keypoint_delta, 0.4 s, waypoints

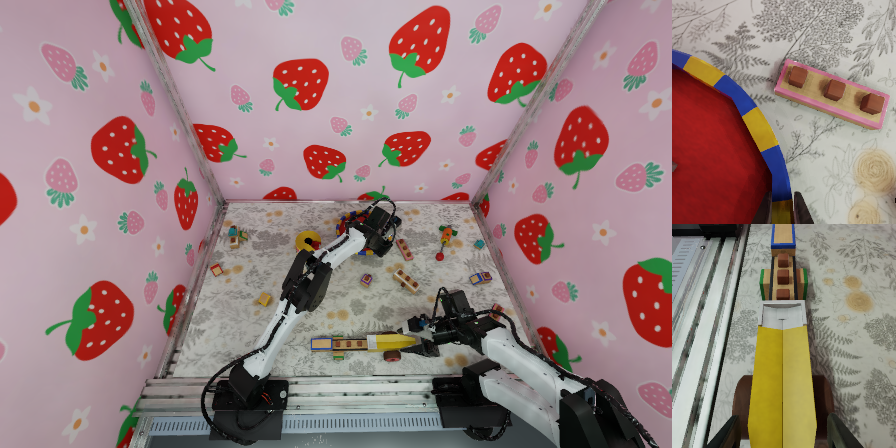R 206 823 239, -83 55 -2, -2 1 100, 50. L 194 848 587, 47 81 34, 61 -2 -79, 12. Camera 904, 1 78 63, 100 -2 0

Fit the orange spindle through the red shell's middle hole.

R502496500499495491497497500 L501467502499490522514488502
